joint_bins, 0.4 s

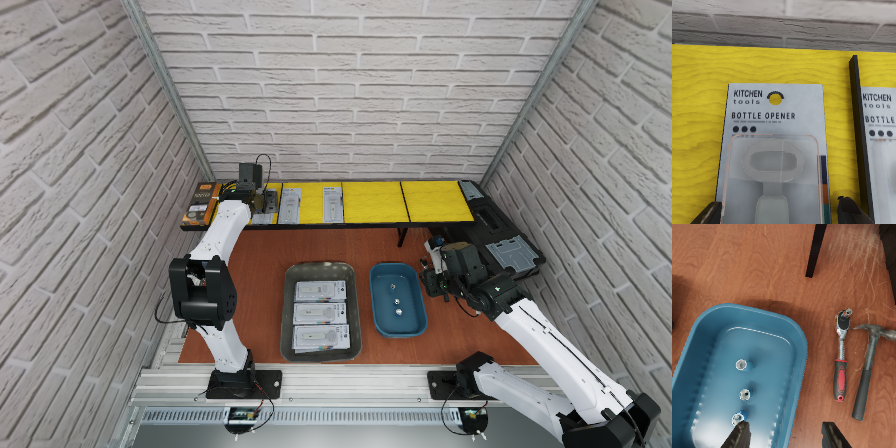R joints 26 54 50 -47 7 7, 248 -208 197, 61 16 -78, 27 -96 1, 42. L joints -3 103 94 -39 -4 -6, 496 296 221, 66 4 -75, 6 -100 0, 59. Camera -124 61 886, 63 -1 -78, 0 -100 1

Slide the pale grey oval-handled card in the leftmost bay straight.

128 128 128 128 128 128 124 128 128 129 128 128 128 172
